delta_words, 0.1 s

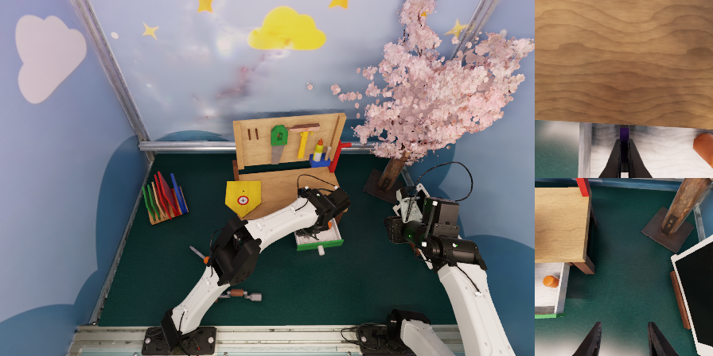R 378 677 394, -6 70 71, 100 0 8, 43. L 137 796 441, -5 94 34, 98 -2 19, 7. Camera 897, 1 77 63, 100 -1 0

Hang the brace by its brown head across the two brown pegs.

R right 0 tipaway 0 open 1 L left 2 up 23 near 18 tipnear 4 cw 1 close 7
